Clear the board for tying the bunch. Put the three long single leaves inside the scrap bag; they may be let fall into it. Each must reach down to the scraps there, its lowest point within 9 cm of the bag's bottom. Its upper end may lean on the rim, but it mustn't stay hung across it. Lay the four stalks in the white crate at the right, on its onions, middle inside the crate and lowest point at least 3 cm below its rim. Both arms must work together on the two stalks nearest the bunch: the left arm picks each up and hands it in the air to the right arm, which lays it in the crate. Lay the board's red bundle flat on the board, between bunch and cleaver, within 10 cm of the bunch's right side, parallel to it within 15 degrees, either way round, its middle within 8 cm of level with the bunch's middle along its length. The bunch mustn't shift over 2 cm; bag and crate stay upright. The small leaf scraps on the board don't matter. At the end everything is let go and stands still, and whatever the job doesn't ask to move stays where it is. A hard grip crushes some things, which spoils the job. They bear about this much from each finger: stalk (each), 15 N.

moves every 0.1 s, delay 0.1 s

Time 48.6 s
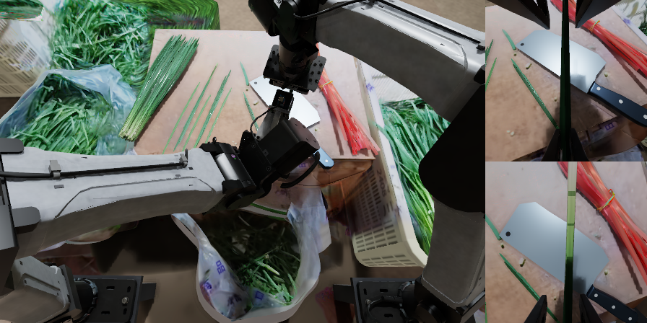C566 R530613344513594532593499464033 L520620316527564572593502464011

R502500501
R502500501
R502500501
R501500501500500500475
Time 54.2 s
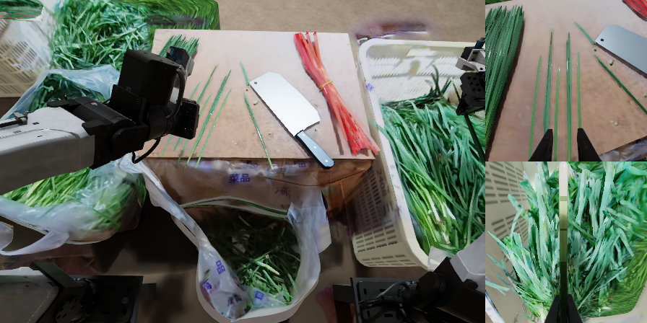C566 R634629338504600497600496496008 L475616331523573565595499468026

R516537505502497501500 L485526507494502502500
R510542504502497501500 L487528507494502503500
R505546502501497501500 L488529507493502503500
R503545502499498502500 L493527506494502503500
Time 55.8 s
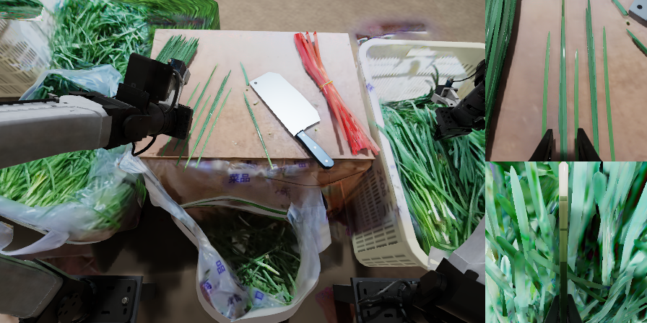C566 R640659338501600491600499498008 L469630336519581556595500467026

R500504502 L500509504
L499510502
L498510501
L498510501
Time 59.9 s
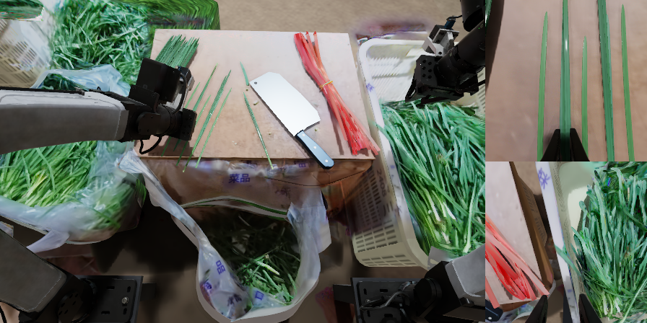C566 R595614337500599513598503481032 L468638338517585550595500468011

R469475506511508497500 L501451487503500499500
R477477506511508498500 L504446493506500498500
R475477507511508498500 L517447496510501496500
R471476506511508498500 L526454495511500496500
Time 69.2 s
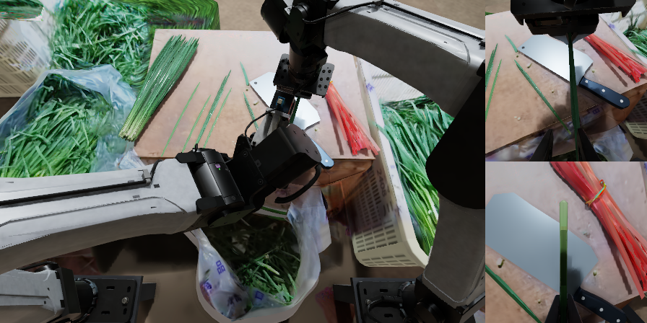C566 R537617342515596524593494465007 L518612309530564571592500461026

R536474499501492505500 L475494508498497500500
R534478498500490505500 L477494507
R534484497499490505500 L478497506498499500500
R535488497498489504500 L478500505497500501500
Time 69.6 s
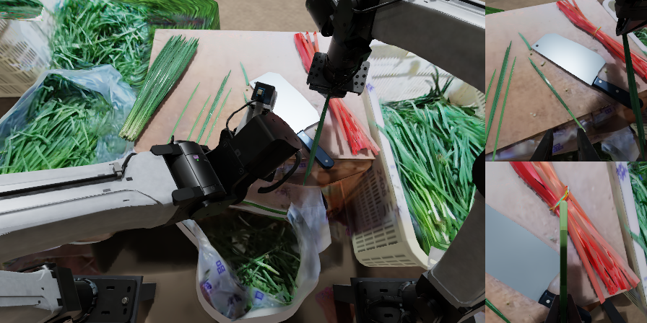C566 R552615340513597520594494468007 L511610311528565571593499464026

R535489498498489504500 L479501506497500502500
R534488499499489504500 L480502506497500501500
R534489499499489504500 L480503506
R535490499499489504500 L480504505498501501500
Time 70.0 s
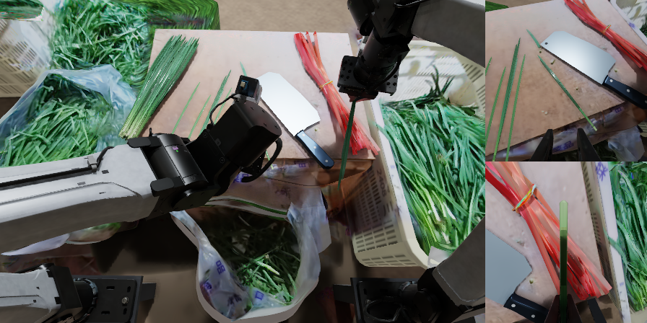C566 R566616339511598514596493473007 L505610313527567570594499465026

R535490500499489504500 L480504506498501501500
R535492500499489504500 L482503507
R535493500498488503500 L483503508498501500500
R535494500498488503500 L484503508
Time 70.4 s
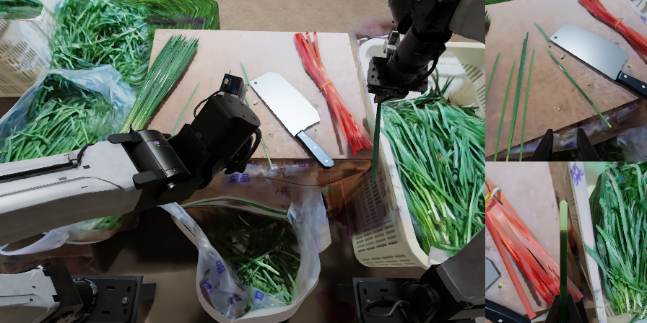C566 R580617339509599511597494478007 L498612315525569568594499466026

R535497499497488503500 L485502509499501499500
R535499501496489503500 L485503508
R535501503496489503500 L486503509499501498500
R535502504495489503500 L486502510
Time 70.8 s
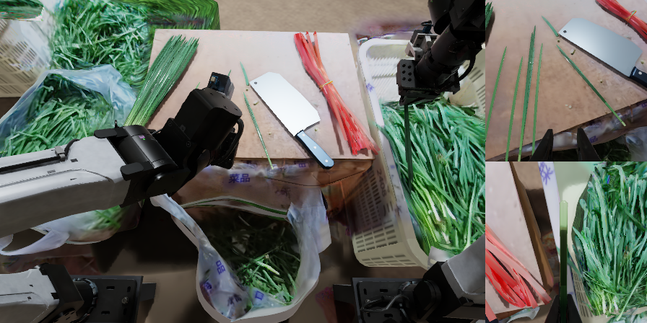C566 R595618338508599507599493485007 L493615317524572566594499466026

R536502502495488503500 L486502510500501498500
R536501502495489503500 L487502509500501498500
R536501501496489504500 L487502509
R535504501497491503500 L487503510500501498500
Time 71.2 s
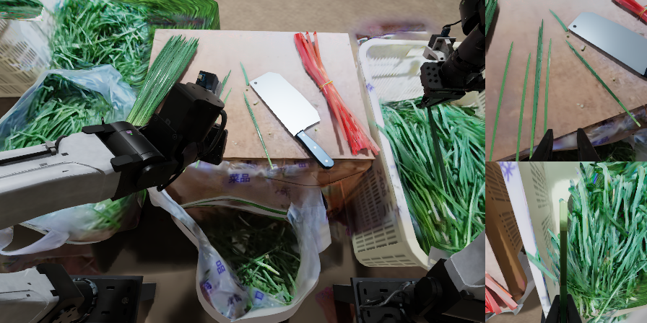C566 R609621339507600501599493491007 L488617319523573564594498467026

R535506500499492503500 L487503510
R533511501500494503500 L488503511500501498500
R533513503501495503500 L488504510
R530519507502495503500 L489506510500501498500
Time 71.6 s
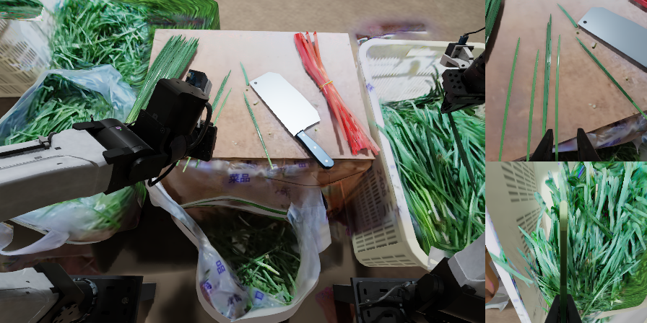C566 R622625337506600497600494494007 L483619321523575562595497468026

R528523509503495502500 L488508510499501499500
R521529510504495502500 L489510510499501500500
R517533511505496502500 L490513510498502501500
R511537510504496502500 L492518509497502502500
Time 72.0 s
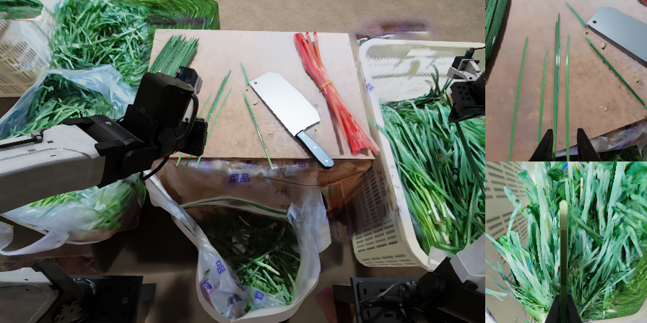C566 R631633336505600496600495496007 L479621324523575562595496468026

R506542508503497502500 L493521508495502503500
R502530508503497502500 L496516506497501502500
R500527508501498503500 L499513506498501501500
R501523508501498503500 L501510507498501501500
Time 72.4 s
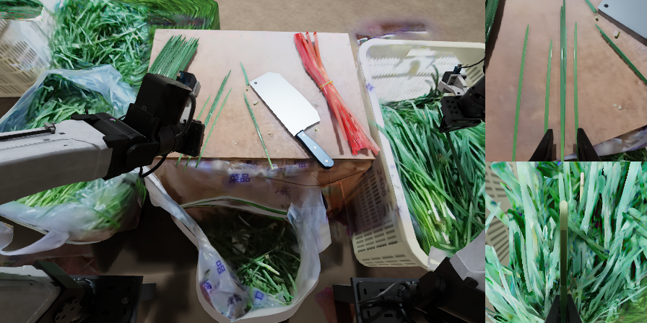C566 R634645336505600496600495497007 L476626325521579558595498468026

R501524508500499504500 L501511508
R501516508501499503500 L501508509
R502511509502499503500 L502504510500500500500
R502507510502499503500 L502502511
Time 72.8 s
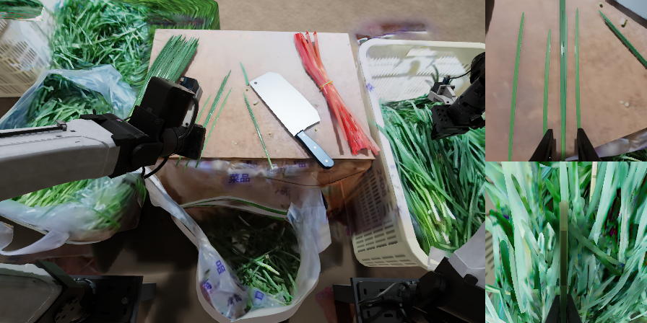C566 R634654336503600492600497497007 L476630324520581555594499467026

R502507510502499503500 L502502511
R501509508501498503500 L502503510500500500500
R499508506501498503500 L502503510
R500507506501499503500 L502502510
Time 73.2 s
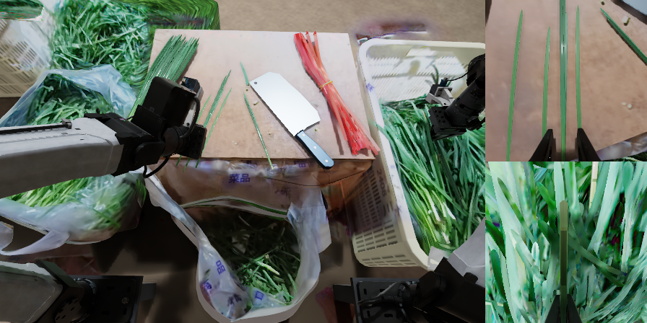C566 R634657336502600491600497497007 L476631325520582554595499467026

R500506507502499503500 L501503509
R501506507502499503500 L501503509
R500504507502499503500 L501502509
R500501508502499503500 L502501509
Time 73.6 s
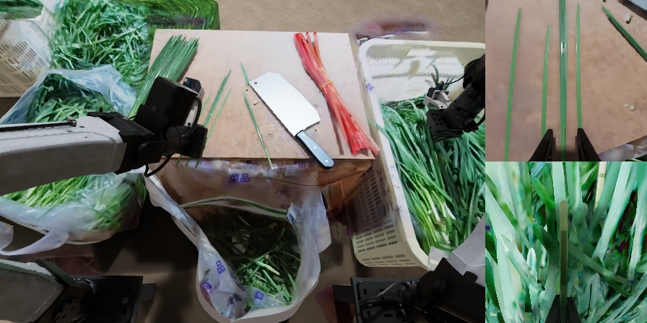C566 R635660336502599489600498497007 L476632325519582554594499467026

R499499508503499503500 L502499509
R499498507503499503500 L501499509
R498499505502499503500 L501499508
R498499505502499503500 L501500508
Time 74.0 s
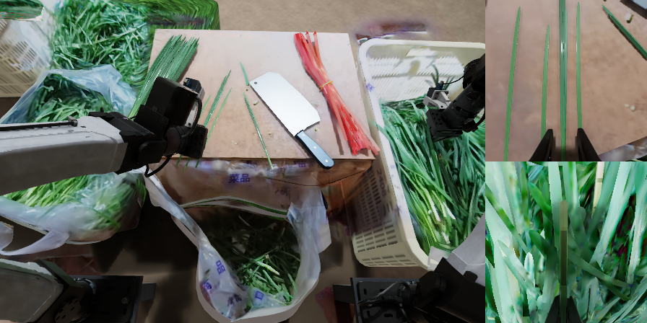C566 R635660337502599490600498497007 L476632325519582554594499467026

R499499505 L502499507
R499499503 L502499505
L501498503
R498500498
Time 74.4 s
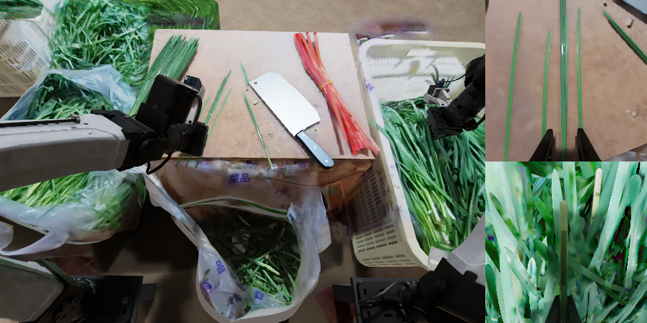C566 R635660338500600492600500498007 L477632327520581554594499467026

R498500498
R499500498
hold
hold
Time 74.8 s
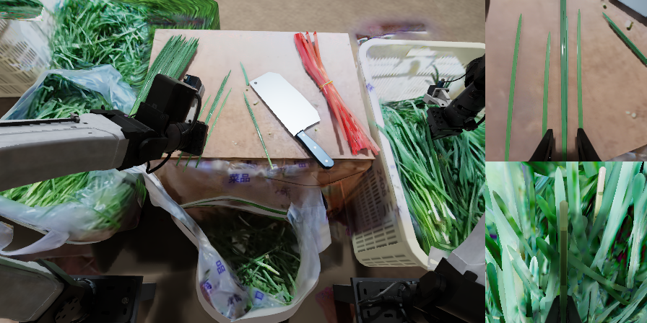C566 R635660338499600492600501498007 L477632327520581555594499467026

hold
hold
R500500500500500499525 L500506500498500501500
R500500500500500499525 L499512499496500502500
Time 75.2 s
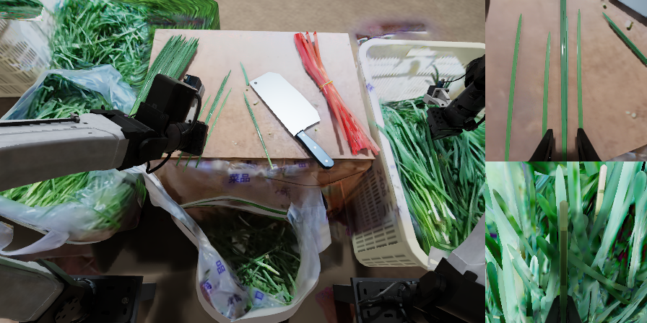C566 R634660338499600492600501498013 L477632327520581555594499467026

R500500500500500499514 L499515499495500503500
L498516497495500503500
R500489500501501499500 L498511497496500502500
R499479500502502499500 L497507497497500502500
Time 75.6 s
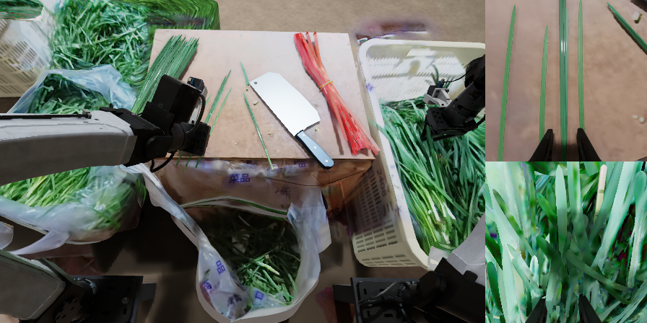C566 R634660338499600492600501498032 L477636328519583552594499467026

R499464500504503499500 L497504497
R498450500506504499500 L497503497
R498442503507504499500 L497504496
R497437505509505499500 L497504496
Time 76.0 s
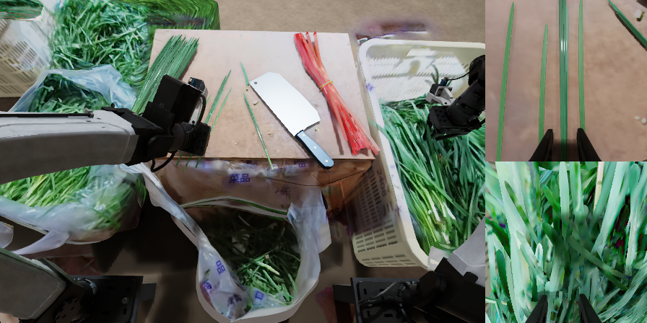C566 R634654337499600492600501497032 L477636328519583552594499467026

R494439503508505499500 L498503496
R493445502507505500500 L498503497
R488446501507505500500 L499507498
R483445501507506500500 L499511499498500502500
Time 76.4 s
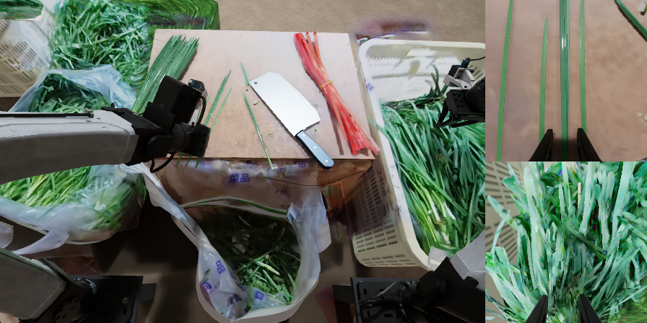C566 R634640338500600498600500493032 L476637327518585550594500467026

R483451502507505500500 L500512500498500502500
R475453502508504500500 L500507501
R470456502507504501500 L499506499
R463460500507505501500 L498506497
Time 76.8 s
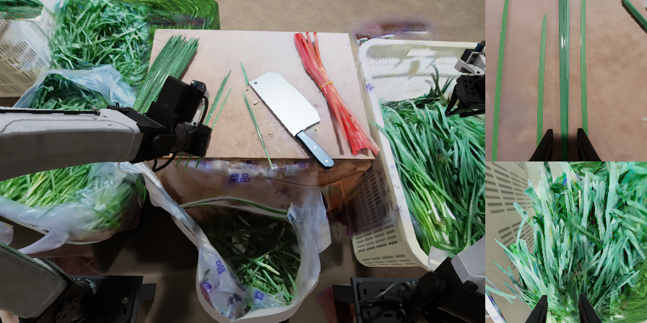C566 R629629338501600503599499489032 L477638328517585550594500467026

R460461501508505500500 L498506497
R457466500508506500500 L498506497498500501482
R457469501509506500500 L498506497498500501482
R457472503510507500500 L498506496498500501492
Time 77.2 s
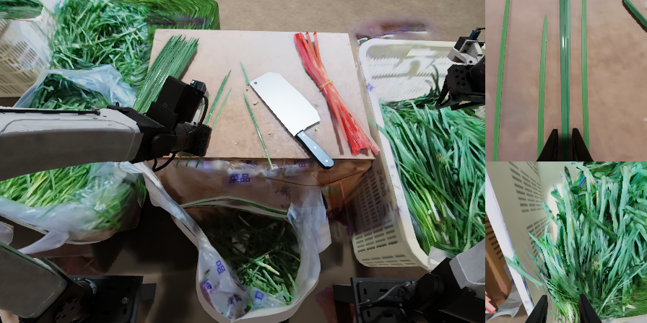C566 R617621338501600506599500487032 L477638328517585550595501467012

R458474504510507500500 L499506495
R459474506511507500500 L499506495
R459474506512508499500 L499506495
R460474505512508499500 L499503495499500500500
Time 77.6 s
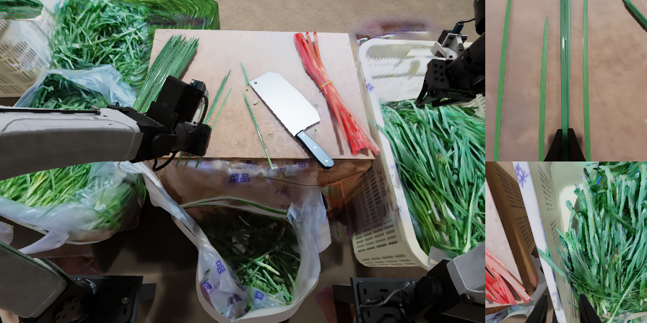C566 R603616337501600509599501484032 L477638329517585550595501467007

R460474505512508499500 L499500495
R461474507512508499500 L498488493
R462475506511508499500 L498477492
R465476505511508499500 L500463489502500499500
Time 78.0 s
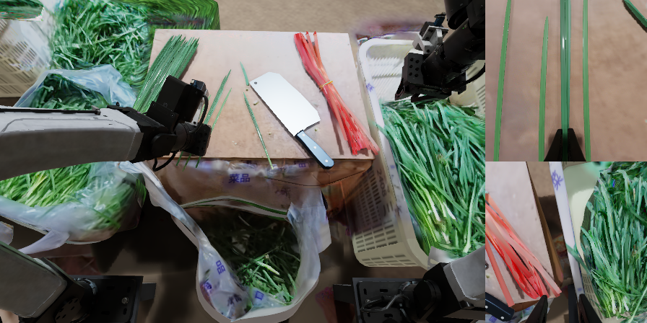C566 R589612337501599515598502480032 L476638328516585550595501467007

R468477504510508499500 L504449490505501498500
R476478503510508499500 L508444495508501496500
R474477504510508499500 L520449497511500495500
R470475504511508499500 L530456497512499495500
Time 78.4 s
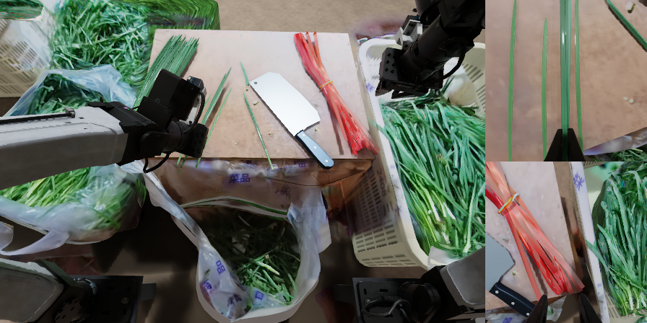C566 R577609337502598519597502476032 L477630324517586549594501465007

R463473505512507499500 L539465496513499495500
R461471505513507499500 L543468499514498494500
R462469507514508499500 L543470504516496493500
R463466509514509500500 L545473508517495492500
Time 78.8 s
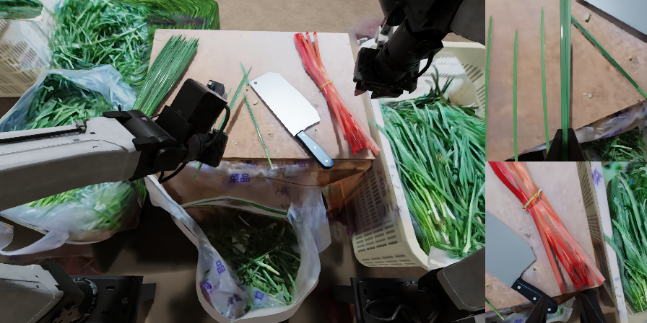C566 R565608336505598521597501474032 L488626318521583552592502461007

R463467509514509500500 L546476508517495492500
R462471508513509500500 L547477508516495492500
R462480507511509499500 L548474508517494491500
R462486507509508499500 L549473509517494490500
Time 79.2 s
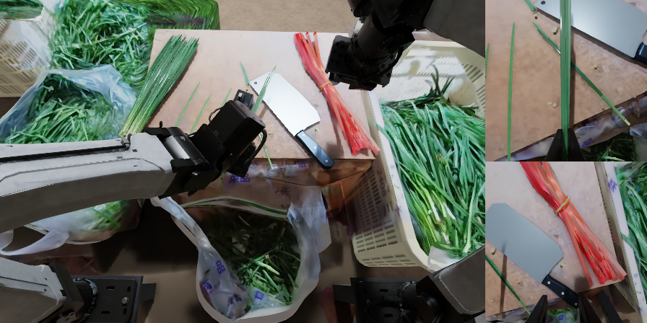C566 R551601337505595531596504471032 L502627315523578558591504459007

R477492507506507499500 L534473511515494490500
R481496508505507499500 L531473511514494491500
R483497508505506500500 L529473510513495491500
R480496510505505500500 L531474509513495491500
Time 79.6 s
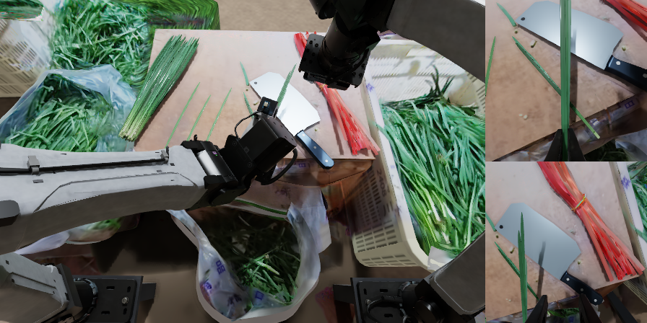C566 R541601338507594533594504467032 L512626314525573564592504460007

R482496507505503500500 L526475507511496492500
R484495507505502500500 L516475508509496492500
R488495507505503500500 L509475510508496493500
R488495508506503500500 L507475511508496493500
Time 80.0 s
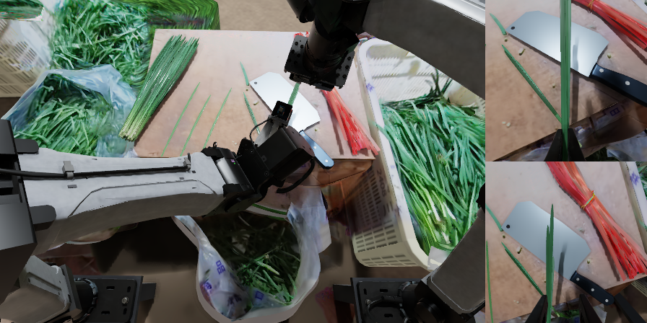C566 R536602338507594533594504466032 L518626313526569567591505460007

R488495508505502500500 L507476510507496493500
R489495507505502500500 L507476509507496493500
R490494508505502500500 L506479508506497494500
R490495507505502500500 L504482506504498495500
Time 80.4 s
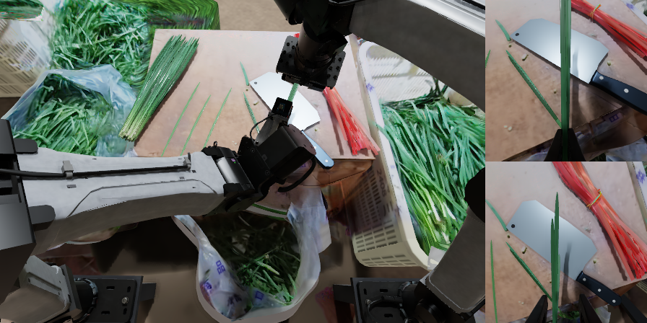C566 R533603339508594533594504466032 L519624315526567570592504462007

R490495507505502500500 L502487503503499497500
R493494507505502500500 L502490501
R496493507505502500500 L501492500
R498492507505502500500 L501493500
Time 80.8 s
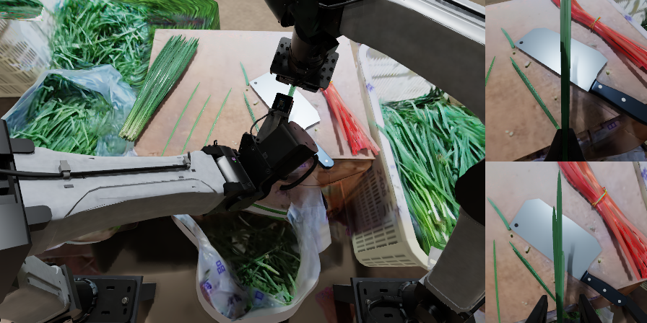C566 R531604339508594533594505465032 L520622316526564572593503464007

R498491507505501500500 L501496500
R498491507505501500500
R498493505505501500500
R498495504504501500500 L499502499
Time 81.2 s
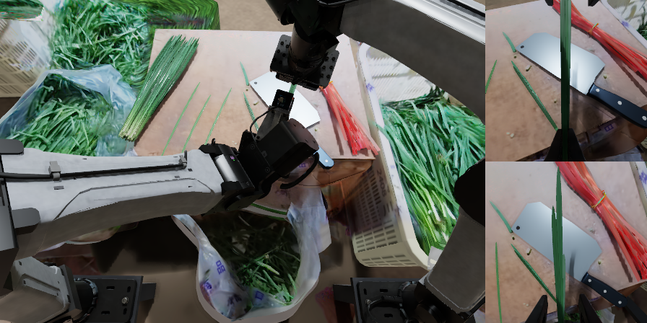C566 R531603340508593535593505465032 L520620317527563573593501464007

R498497503 L499502499
R499498502 L499502499
R500498501 L500502499
L500502499
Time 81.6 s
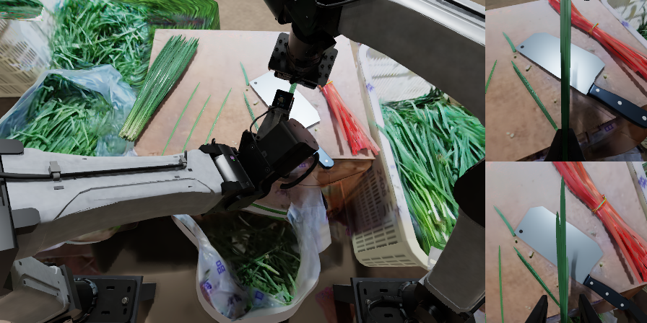C566 R530603341509592537593506464032 L520620317527563573593501464007

L499502499
L499502499
L499502499
L500502499
L499502499
L499502499
L499502499
L499502499
L500502499
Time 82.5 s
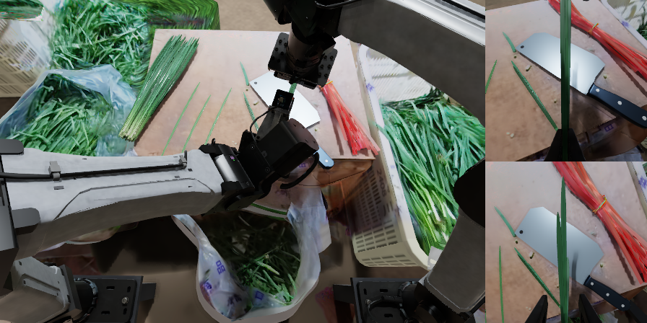C566 R530603341509592537593506464032 L520620317527563573593501464007

R500498499
R500498499 L499502499
R500504502499500500500
R500509506498500499500 L499502499
R501514507497500498500 L499502499
R501518509496500498500
R501522509495500497500
R501522509495499497500
R502521508495499497500
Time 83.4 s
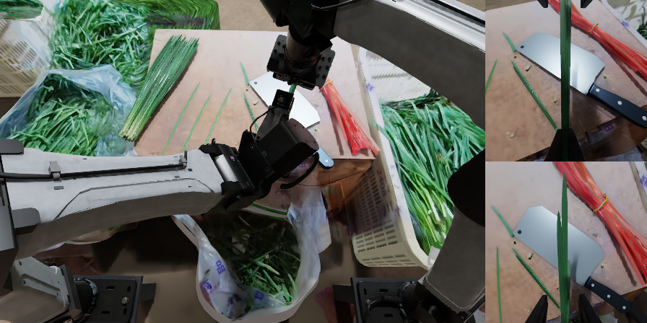C566 R530605342510593536593504464032 L520620317527563573593501464007

R502519508496499498500
R501518508496499498500
R501520508496499498500
R500518507496499498500
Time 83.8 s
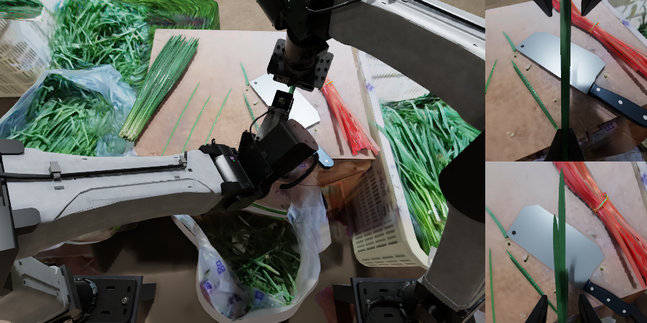C566 R530608343511593534593502464032 L520620316527563573593502464007

R500516506496499499500
R500512506497499499500
R500511506
R499511505
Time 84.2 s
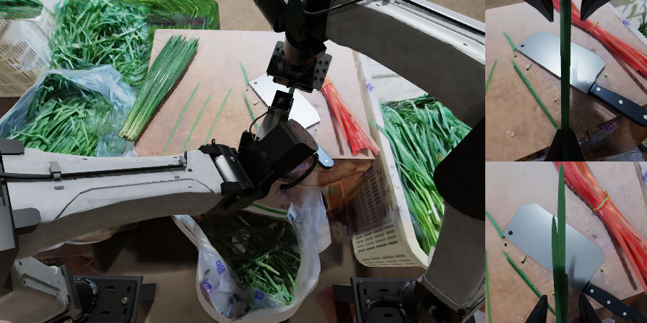C566 R531609343512594533593501464032 L520620316527563573593502464007

R499512505
R500511503497500499500
R501507501498500499479
R500502499499500500479
